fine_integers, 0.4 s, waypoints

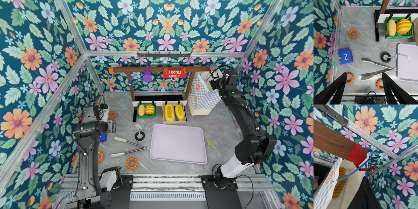R 522 -305 384, 96 -9 -27, 7 -84 55, 1. L 239 339 256, 56 0 -83, 0 -100 0, 74. Camera -127 72 901, 63 -1 -78, 0 -100 1
52215,-30467,38382,21452,5519,15846,116,23912,33890,25639,-30016,-75,-9269,7372

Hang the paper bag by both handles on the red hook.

51821,-30671,37859,21682,5646,15533,0,23902,33879,25629,-30019,-68,-9266,7362
